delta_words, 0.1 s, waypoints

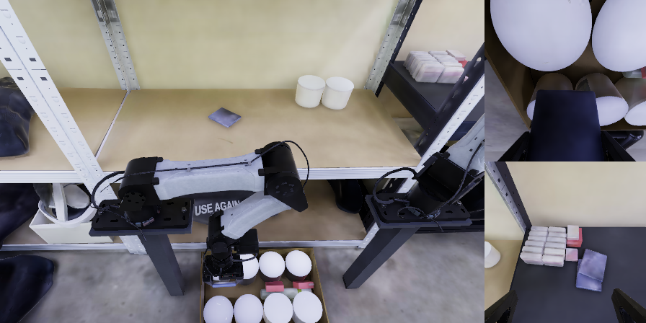R 675 182 620, -4 55 84, 100 -1 5, 95. L -35 815 281, 4 97 -22, 100 -2 7, 70. Camera 974, 2 72 70, 100 -2 0

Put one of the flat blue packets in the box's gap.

R right 0 L left 16 down 28 away 4 tipnear 1 tipleft 1 close 6
